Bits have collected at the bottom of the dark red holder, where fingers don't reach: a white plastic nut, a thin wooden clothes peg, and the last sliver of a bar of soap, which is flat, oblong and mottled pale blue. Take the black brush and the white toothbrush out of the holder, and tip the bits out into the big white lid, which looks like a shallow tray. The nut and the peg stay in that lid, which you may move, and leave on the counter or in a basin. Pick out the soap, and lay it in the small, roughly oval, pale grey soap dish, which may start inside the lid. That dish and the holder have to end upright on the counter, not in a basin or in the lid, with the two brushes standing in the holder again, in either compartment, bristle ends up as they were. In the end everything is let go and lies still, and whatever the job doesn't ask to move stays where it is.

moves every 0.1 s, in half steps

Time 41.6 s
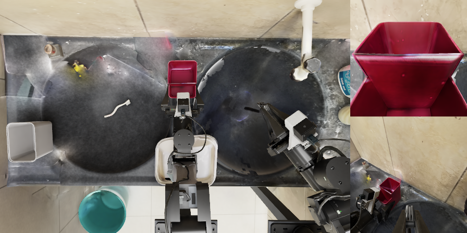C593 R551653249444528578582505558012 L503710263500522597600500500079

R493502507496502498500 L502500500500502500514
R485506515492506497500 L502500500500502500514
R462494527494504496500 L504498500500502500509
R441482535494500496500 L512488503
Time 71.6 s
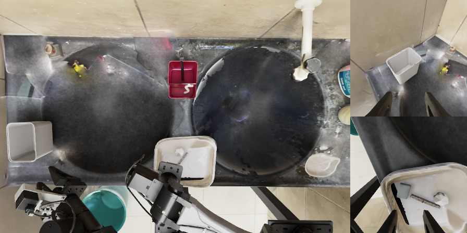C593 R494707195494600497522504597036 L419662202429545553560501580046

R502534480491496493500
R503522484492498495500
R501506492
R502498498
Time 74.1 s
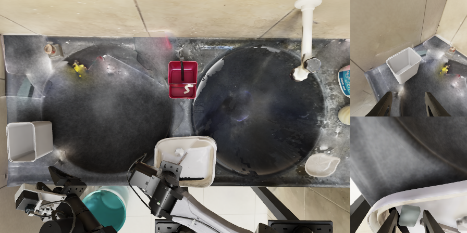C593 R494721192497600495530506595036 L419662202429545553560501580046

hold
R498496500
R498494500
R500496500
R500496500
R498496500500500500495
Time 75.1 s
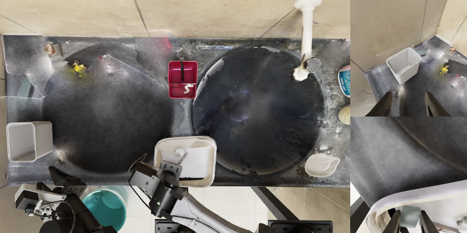C593 R494721192497600496531505595027 L419662202429545553560501580046

R498496500500500500493
R500496500500500500493
R500496500500500500495
R500496500500500500495
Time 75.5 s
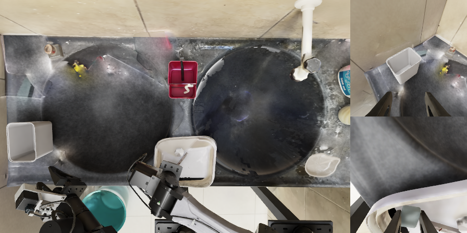C593 R494721192497600496531505595025 L419662202429545553560501580046

R498496500500500500506
R498496500
R498496502
hold
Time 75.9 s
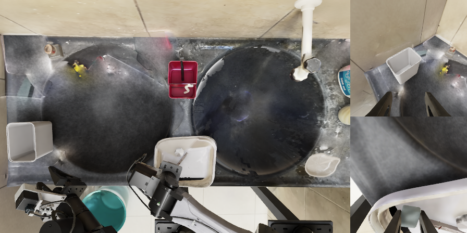C593 R494720191497600496531505595025 L419662202429545553560501580046

hold
hold
R514486497498500496500
R529472492495500490500
R503444514504506502500
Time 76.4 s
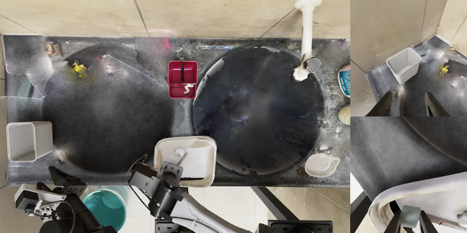C593 R496719191500600494531505595025 L419662202429545553560501580046

R471420536512512519500
R523422538513524517500
R590432530509532509500
R649438522506538502500
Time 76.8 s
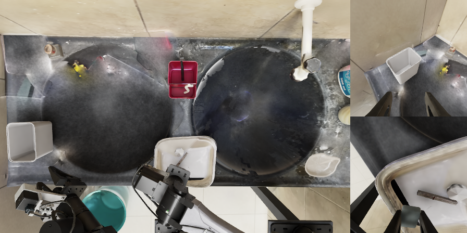C593 R503710191498600495539505592025 L419662202429545553560501580046

R656440533509544509500
R649452539513544511500
R646468534513542509500
R644482534513536507500
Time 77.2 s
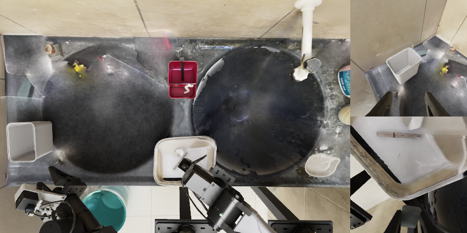C593 R531702193497600496559505581025 L419662202429545553560501580046

R646490532514532505500
R648498532514532505500
R648502530514530503500
R648508528512530503500
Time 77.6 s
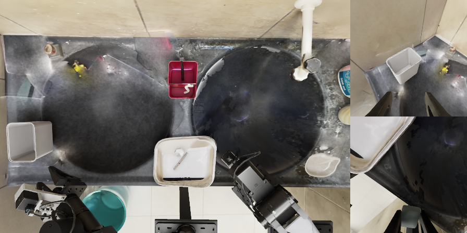C593 R556701195495600499575504566025 L419662202429545553560501580046

R648512526512526501500
R648516526512526501500
R648518524512524499500
R648518524512524499500
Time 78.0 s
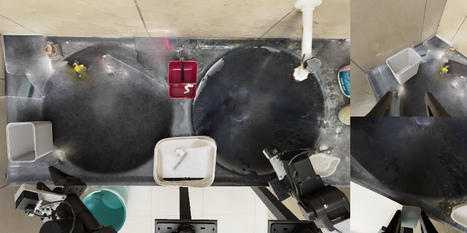C593 R581703198495600501587504548025 L419662202429545553560501580046

R650520525512524497500
R649520520512526497500
R649520518510526495500
R629518513508522495500
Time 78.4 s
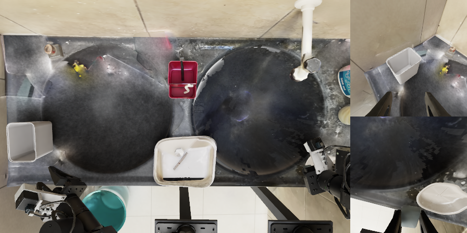C593 R603705200495600503595504530025 L419662202429545553560501580046

R610518509506518495500
R576518502502512494500
R554520499500508496500
R532518499
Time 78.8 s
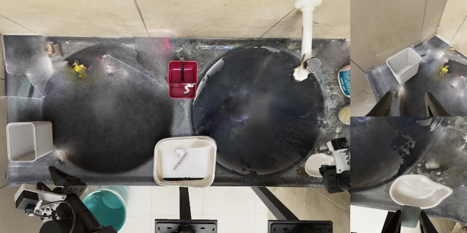C593 R616705200496600505599503517025 L419662202429545553560501580046

R520514502
R512514503
R512514503
R512514503
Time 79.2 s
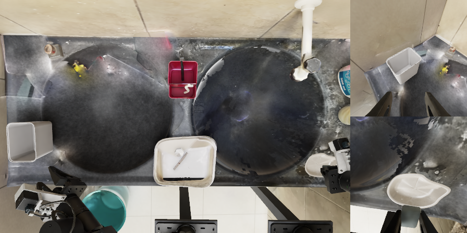C593 R617705200496600505599503516025 L419662202429545553560501580046

R512514503
R510514501
R506512497
R504508496
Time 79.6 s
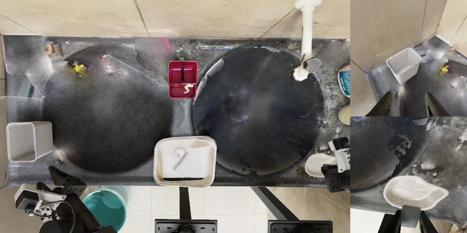C593 R618707200497600506598502518025 L419662202429545553560501580046

R502504498
hold
hold
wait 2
R501510506502500498500
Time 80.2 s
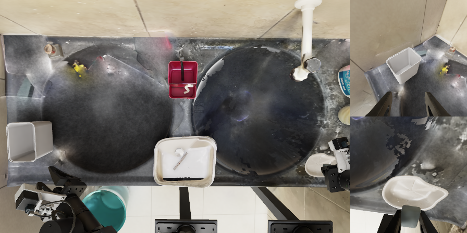C593 R619707200498600506598501518025 L419662202429545553560501580046

R503520516508502499500
R503530516506500499500
R501532514
R501530512
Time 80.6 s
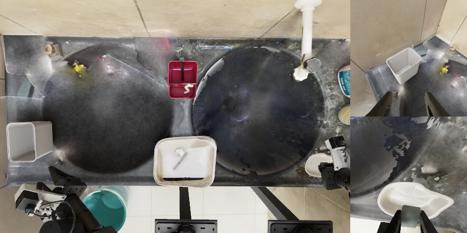C593 R619711200498600506598501518025 L419662202429545553560501580046

R499526508
R498522502500500500500
R496520496498500500500
R496512498
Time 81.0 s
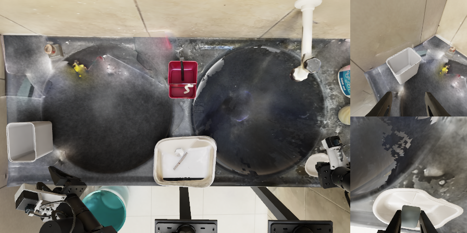C593 R619716200498600505598501518025 L419662202429545553560501580046

R498506498
R498500504500500500514
R498500502500500500512
R498500502500500500507
